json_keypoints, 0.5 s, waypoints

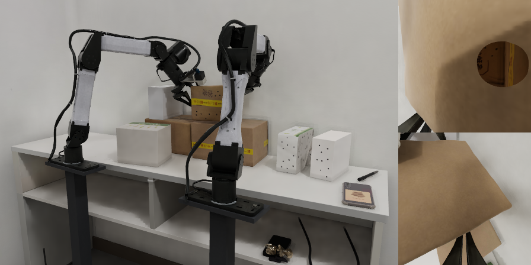R 423 -120 246, 31 66 -68, 94 -31 13, 4. L 408 61 231, 50 -39 -77, -85 -7 -52, 76. Camera -722 -716 370, 81 54 -20, 56 -83 0
{"right": {"points": [385.8, -199.6, 328.6, 411.9, -116.7, 244.9, 434.1, -124.0, 247.9]}, "left": {"points": [347.7, 107.6, 323.5, 367.0, 57.5, 205.9, 449.1, 64.2, 255.9]}}

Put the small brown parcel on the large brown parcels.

{"right": {"points": [378.4, -180.3, 327.4, 396.5, -91.7, 247.7, 419.2, -97.6, 249.8]}, "left": {"points": [341.1, 95.8, 333.6, 356.9, 34.8, 220.8, 438.3, 38.4, 270.8]}}
